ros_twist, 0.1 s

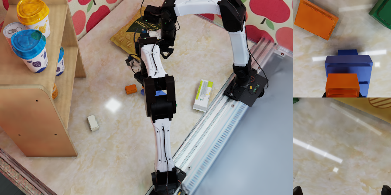R 346 -207 86, -2 0 -100, 47 -88 -1, 92. L 296 1 81, -3 1 -100, -13 -99 -1, 31. Camera -135 607 1170, 31 -43 -85, -80 -59 1

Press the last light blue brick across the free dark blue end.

right_twist: {linear: {x: 0.000, y: 0.000, z: 0.000}, angular: {x: 0.00, y: 0.00, z: 0.00}}
right_gripper: {position: 0.093}
left_twist: {linear: {x: 0.002, y: -0.005, z: -0.015}, angular: {x: 0.00, y: -0.02, z: 0.02}}
left_gripper: {position: 0.018}
